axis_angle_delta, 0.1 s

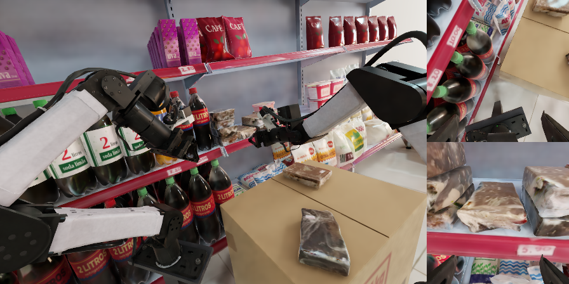R 478 108 585, 63 75 -22, 77 -64 2, 90. L 121 263 659, 55 -18 -82, -31 -95 0, 91. Camera -252 -8 827, 87 40 -30, 36 -92 -18

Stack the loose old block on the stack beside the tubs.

right position: -0.8 0.4 2.5; rotation: 0.87 -0.26 -0.43 3.5; gripper: 9.1
left position: 0.0 0.0 0.0; rotation: 0.57 -0.06 -0.82 0.1; gripper: 9.2
